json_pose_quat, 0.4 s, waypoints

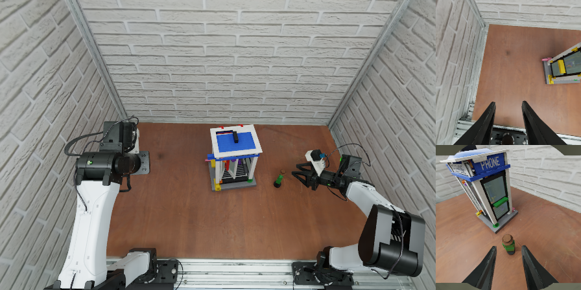R 338 -252 162, 54 75 -39, 78 -62 -11, 39. L 260 319 323, 57 9 -82, 11 -99 -3, 40. Camera -121 68 897, 62 0 -78, 1 -100 1
{"right": {"position": [0.338, -0.252, 0.162], "rotation": [0.282, -0.763, -0.333, -0.476], "gripper": 0.039}, "left": {"position": [0.260, 0.319, 0.323], "rotation": [0.030, -0.951, -0.048, -0.303], "gripper": 0.040}}

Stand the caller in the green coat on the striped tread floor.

{"right": {"position": [0.334, -0.284, 0.180], "rotation": [0.191, -0.899, -0.171, -0.355], "gripper": 0.040}, "left": {"position": [0.348, 0.228, 0.374], "rotation": [0.035, -0.904, 0.034, -0.424]}}
